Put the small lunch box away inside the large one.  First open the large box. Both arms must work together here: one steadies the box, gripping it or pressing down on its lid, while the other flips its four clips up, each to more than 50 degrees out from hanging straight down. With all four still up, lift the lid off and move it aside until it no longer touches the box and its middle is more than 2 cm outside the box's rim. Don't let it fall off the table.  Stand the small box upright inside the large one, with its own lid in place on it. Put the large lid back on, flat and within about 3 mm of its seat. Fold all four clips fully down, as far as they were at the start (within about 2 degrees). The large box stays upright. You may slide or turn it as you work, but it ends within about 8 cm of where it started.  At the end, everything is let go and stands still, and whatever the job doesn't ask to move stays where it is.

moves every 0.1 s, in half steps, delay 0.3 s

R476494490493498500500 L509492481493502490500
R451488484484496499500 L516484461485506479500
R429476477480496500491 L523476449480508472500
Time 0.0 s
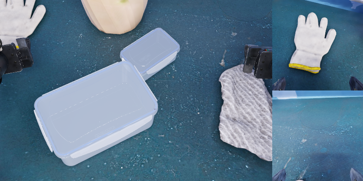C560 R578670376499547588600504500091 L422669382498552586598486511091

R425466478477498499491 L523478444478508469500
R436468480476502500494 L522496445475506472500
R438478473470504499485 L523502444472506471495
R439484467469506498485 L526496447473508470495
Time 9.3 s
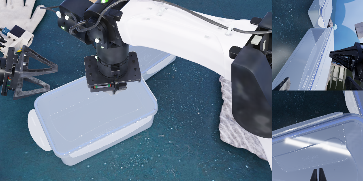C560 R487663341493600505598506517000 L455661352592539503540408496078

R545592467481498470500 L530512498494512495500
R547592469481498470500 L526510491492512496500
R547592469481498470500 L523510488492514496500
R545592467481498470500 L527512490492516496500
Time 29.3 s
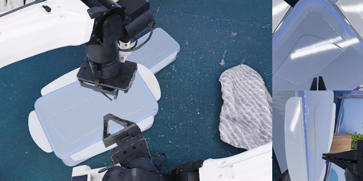C560 R488658320456538581480408532075 L487664340505600493594493467000

R499496496500500500500 L452572498495494531500
R498494497 L452572498495494531500
R498502497501500502483 L452572498495494531500
R499510496500500500483 L452570498495494531500
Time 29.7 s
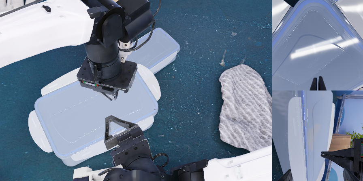C560 R488657318456539581479408533070 L487664340505600493594493467000

R498512497500500503491 L452572498493494532500
R499510498 L452572498493494532500
R500508497 L452572498495494531500
R500512497501500502482 L452570498495494531500
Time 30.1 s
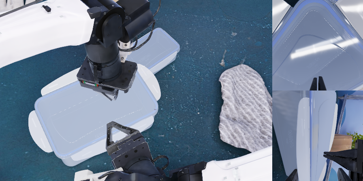C560 R488659318456540581477408533054 L487664340505600493594493467000

R501512494501500502482 L452572498493494532500
R501514494501500502490 L452572498493494532500
R500506497501500502481 L452572498495494531500
R500500500501500502481 L452570498495494531500
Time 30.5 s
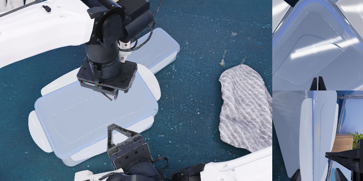C560 R488660318456540581479408533041 L487664340505600493594493467000

R500498500501500502472 L452572498493494532500
R498494501500500503481 L452572498493494532500
R497492502501500504494 L452572498495494531500
L452570498495494531500
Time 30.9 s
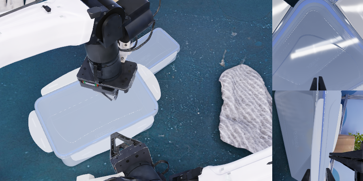C560 R489662317456540581478408533012 L487664340505600493594493467000

L452572498493494532500
L452572498493494532500
L452572498495494531500
L452570498495494531500
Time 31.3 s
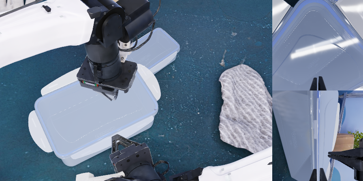C560 R489662317456538581481408533001 L487664340505600494594493467000

L452572498495494531500
L452572498493494532500
L452572498493494532500
L452572498493494532500
L467546512502494523500
L480522524511492515500
L479524522511492515500
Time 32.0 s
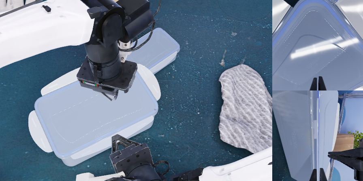C560 R489662317456538581481408533001 L487664340505600494594493467000

L484498529514492509500
L492468533518492504500
L495468534518494504500
L481448546516496495500
R502504499 L468432558519500489500
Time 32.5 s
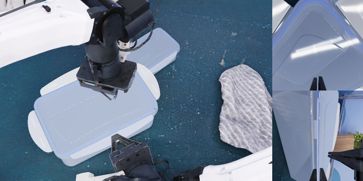C560 R488661317455538581480408533001 L487664341504600494594494468000

R504506499 L467436556519500489500
R504488502 L462418557520506483500
R504468505 L459408556521510478500
R498438511493504497499 L448400565523512474514
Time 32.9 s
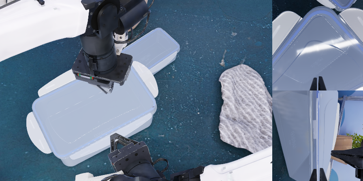C560 R488661317455538581479408532001 L484661344504600495595495469000

R492414520488506497499 L439398569524512472511
R483402532480506497499 L447408563524516475530
R488408541475508493499 L455418557524518478521
R495432541472506488499 L461428548523518481512
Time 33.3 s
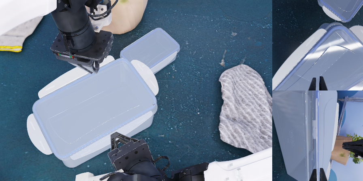C560 R488657317455541579475409533002 L476651352514599498593486466007

R493446542469504485499 L464434549524518482527
R491450546468504483499 L464434553526518481527
R485450548469504485499 L467434556529516482515
R479460552468504483499 L476444559532518482530
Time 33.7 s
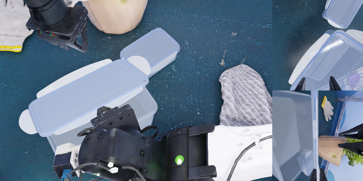C560 R483641323458550575473414542002 L469643359524597501589478460038

R477468556470502482499 L486458559531518485529
R477474554471502484499 L495466558529518486515
R483462544474500484499 L518480566533520488500
R487450534475500486499 L539492571539520489500
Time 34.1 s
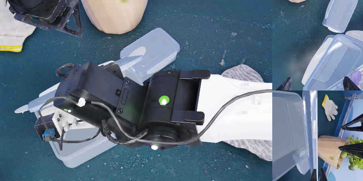C560 R479630332462563568468423555002 L464637365533594506584473452080

R495458521480502490499 L537492562534516493500
R517466503487502492499 L551502554534514495500
R539476489491502491499 L567512548533514498500
R536480489495502494499 L559512544529510499500
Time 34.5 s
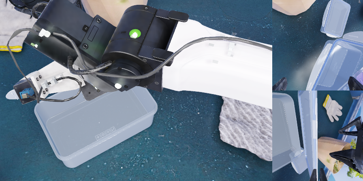C560 R474622340466573559464432564002 L466637370539592510577473442087

R546474479 L557514545528506502500
R559468465503502508499 L552512549528502505500
R567472459501502509499 L548512546528500505500
R570476454503502508499 L556514541526500506500
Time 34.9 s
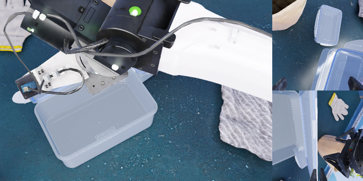C560 R477621339471579554458438567002 L476640371542590512570476433087

R564482456503504508499 L556516541526498506500
R561492461502504506499 L555514542525496504500
R563492462503506508499 L556516541525496504500
R569490462503508508499 L559516541525496504500
